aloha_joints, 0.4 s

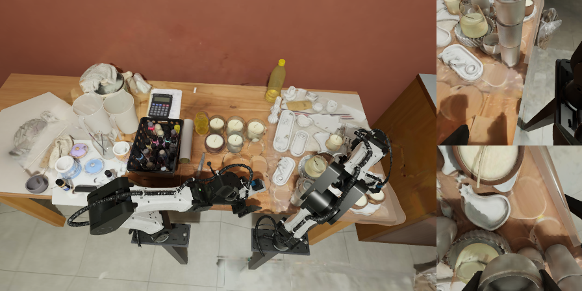R joints -43 92 74 -70 1 78, 206 -421 125, 0 -2 -100, -85 52 -2, 51. L joints -67 69 29 8 8 5, 118 -114 131, 21 -82 -53, -97 -24 0, 77. Camera -191 6 968, 52 2 -85, 6 -100 1
[-1.163, 1.198, 0.501, 0.134, 0.138, 0.080, 0.82, -0.758, 1.610, 1.285, -1.224, 0.016, 1.359, 0.54]

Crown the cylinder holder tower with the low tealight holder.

[-1.163, 1.198, 0.501, 0.134, 0.138, 0.080, 0.83, -0.638, 1.378, 1.447, -1.578, 0.011, 1.469, 0.49]
